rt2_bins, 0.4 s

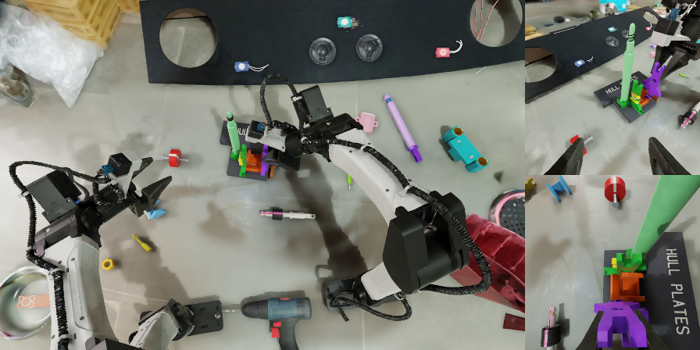R 360 -35 137, 16 64 -75, 96 -29 -4, 27. L 323 211 224, 58 -74 -34, -79 -62 0, 59. Camera 87 17 829, 30 -5 -95, -15 -99 0

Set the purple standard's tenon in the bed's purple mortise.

0 128 128 127 127 129 128 255 128 128 128 128 128 128 94
